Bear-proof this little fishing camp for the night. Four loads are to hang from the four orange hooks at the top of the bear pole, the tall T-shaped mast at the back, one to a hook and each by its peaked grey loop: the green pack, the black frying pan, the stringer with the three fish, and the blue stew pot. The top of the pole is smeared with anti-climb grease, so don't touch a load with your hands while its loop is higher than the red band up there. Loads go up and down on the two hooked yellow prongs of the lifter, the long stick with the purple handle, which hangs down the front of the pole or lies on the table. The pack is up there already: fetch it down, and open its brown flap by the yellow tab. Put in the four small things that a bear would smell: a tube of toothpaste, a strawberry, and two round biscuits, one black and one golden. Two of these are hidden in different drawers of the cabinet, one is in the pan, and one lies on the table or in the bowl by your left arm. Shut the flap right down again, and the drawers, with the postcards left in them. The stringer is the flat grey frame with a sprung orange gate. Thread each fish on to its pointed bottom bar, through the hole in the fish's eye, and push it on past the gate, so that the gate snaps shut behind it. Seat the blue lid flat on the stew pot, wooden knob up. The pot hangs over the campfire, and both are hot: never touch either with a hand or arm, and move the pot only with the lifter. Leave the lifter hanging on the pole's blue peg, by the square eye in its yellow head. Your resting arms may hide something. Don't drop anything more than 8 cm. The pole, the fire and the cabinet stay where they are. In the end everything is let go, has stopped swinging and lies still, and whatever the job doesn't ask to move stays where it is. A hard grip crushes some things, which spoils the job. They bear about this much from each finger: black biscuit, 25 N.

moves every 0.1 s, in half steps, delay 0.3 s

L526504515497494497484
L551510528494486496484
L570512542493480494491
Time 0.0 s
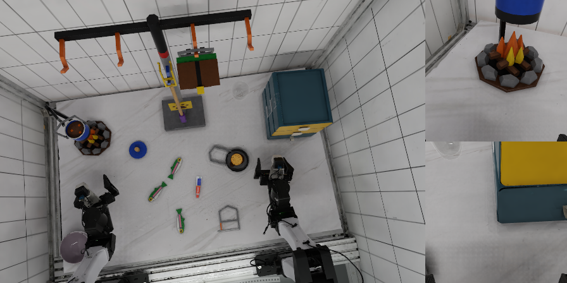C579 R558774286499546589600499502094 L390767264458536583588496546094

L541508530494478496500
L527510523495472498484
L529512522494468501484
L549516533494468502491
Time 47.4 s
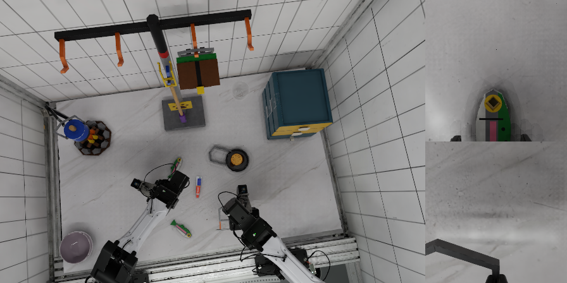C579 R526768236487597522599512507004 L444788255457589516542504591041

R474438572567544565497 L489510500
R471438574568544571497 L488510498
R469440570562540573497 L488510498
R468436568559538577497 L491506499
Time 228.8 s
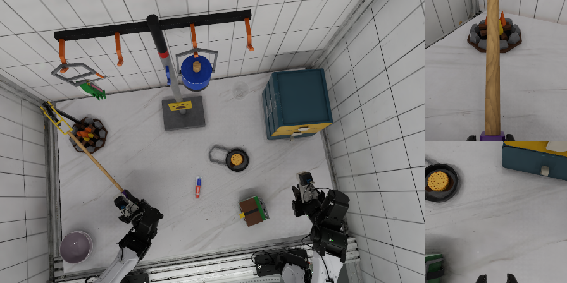C579 R572745258479577560595501531017 L419768254441535573578503562020

hold
hold
hold
L498498505
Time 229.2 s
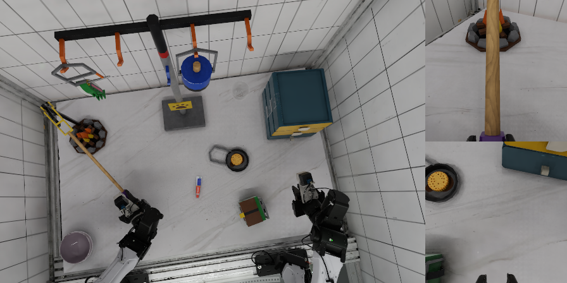C579 R572745258479577560595501531017 L419768254441536573578502562020

L496498511499498503490
L495496513
L496494517501496502490
L499488518
L499484518506496498490
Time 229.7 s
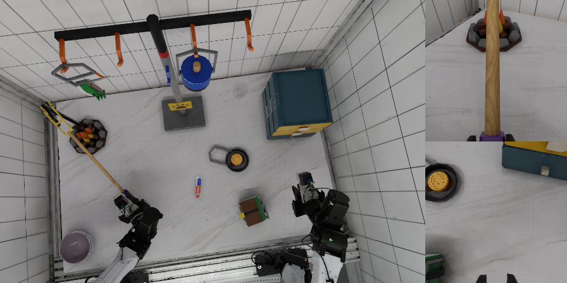C579 R572745258479577560595501531017 L418769254441536572578503562020

L502474519507498497490
L506468519511498495490
L509456522517498493490
L512444523520500491490
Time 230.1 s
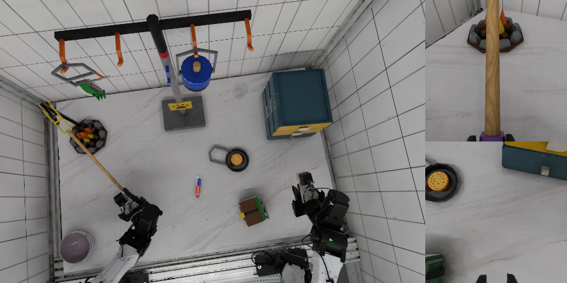C579 R572745258479577560595501531017 L418769255440537571577505563020

L511446521521500493490
L509448520519498494490
L506450519520496496490
L505452517520496496490
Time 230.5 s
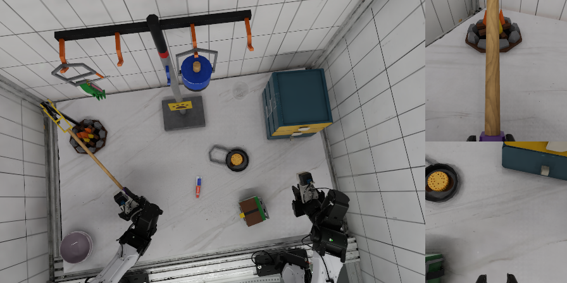C579 R572745258479577560595501531017 L418768256441538571578504563020

L505452517520496496490
L505452517520496496490
L505452517518496497490
L503454516518496497490
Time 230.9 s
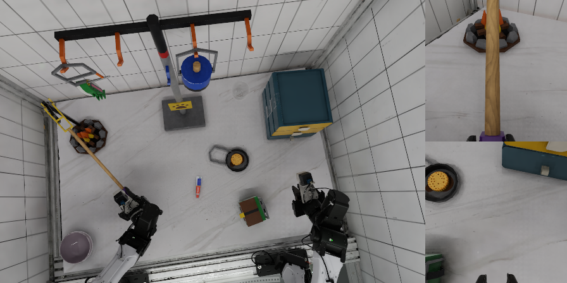C579 R572745258479577560595501531017 L419768256442538572578503562020

L501462513516496497490
L499476507511496500490
L489488500509490501490
L481492497509488501490
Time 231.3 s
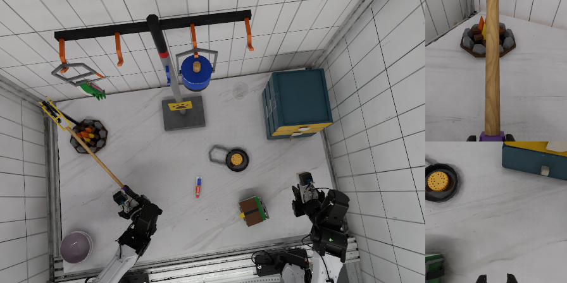C579 R572745258479577560595501531017 L420764258444537574579500561020

L481494495506488499490
L482496495506490499490
L487500495503492501490
L489502496503494501490
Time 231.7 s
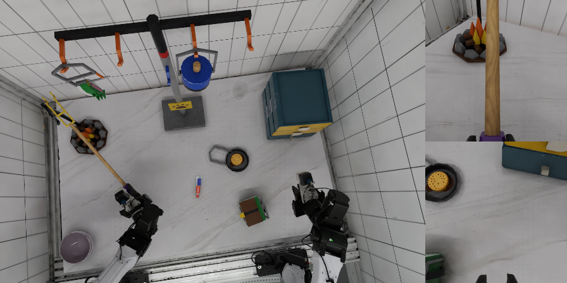C579 R572745258479577560595501531017 L422762259445535576581498559020

L491504495
L494506496
L496508495
L497510497
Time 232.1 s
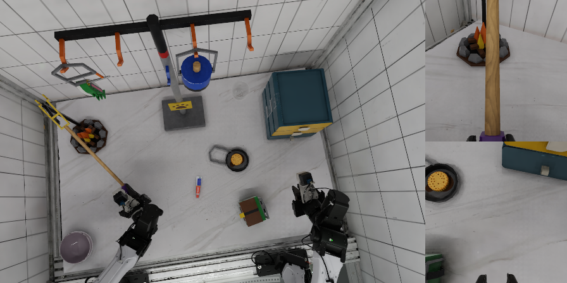C579 R572745258479577560595501531017 L421761259443533575579496562020

L498510496
L499508498
L501508497
L502504499
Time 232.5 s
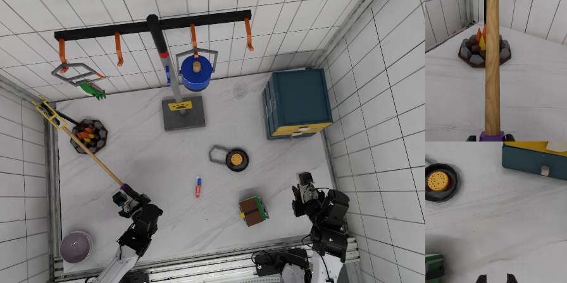C579 R572745258479577560595501531017 L420761259442532575578496562020

hold
hold
hold
L518500501
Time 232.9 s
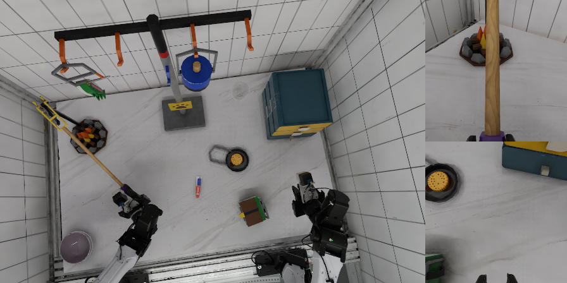C579 R572745258479577560595501531017 L420762259442533574578496563020

L533498501
L545494503
L553484506
L550480505501498497490
L545482503500496496490
L544482501499496494490
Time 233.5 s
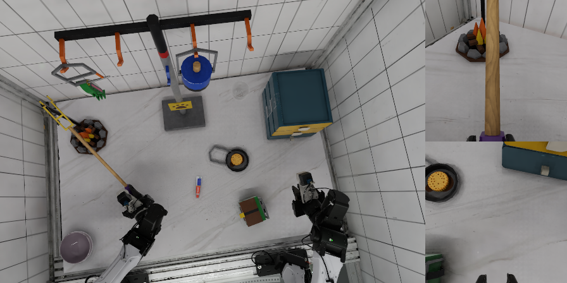C579 R572745258479577560595501531017 L425763259443534575579497562020

L541484500499494492490
L541480500500494489490
L540478502500494485490
L541474504500494480490
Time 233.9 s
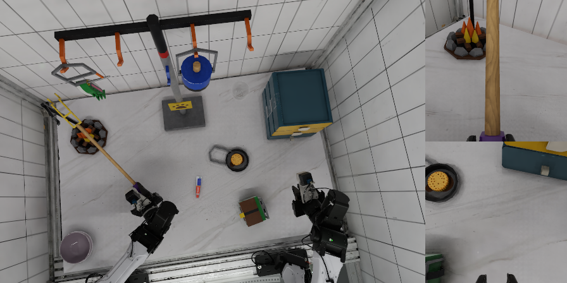C579 R572745258479577560595501531017 L433760261444535575579493561020

L542472506501494476490
L545470509500496470490
L547472508498498466490
L550474509497498462490
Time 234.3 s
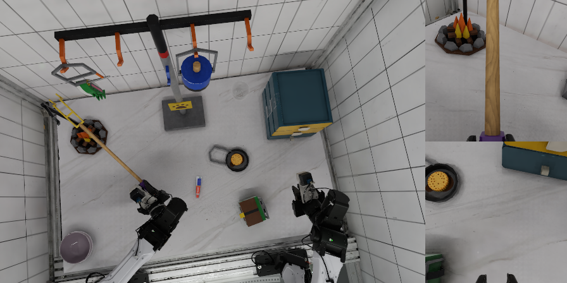C579 R572745258479577560595501531017 L439756263445538575576484563020

L554474509496500460490
L557474510495500459490
L559472510496500456490
L561470511498500455490
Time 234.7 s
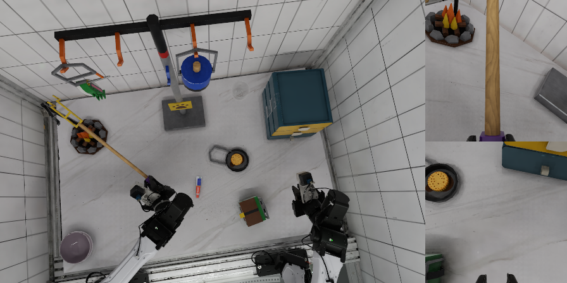C579 R572745258479577560595501531017 L446749266450544575569468565020

L561468511497500453490
L557468510499498452490
L550466511503496451490
L538468508505494452490
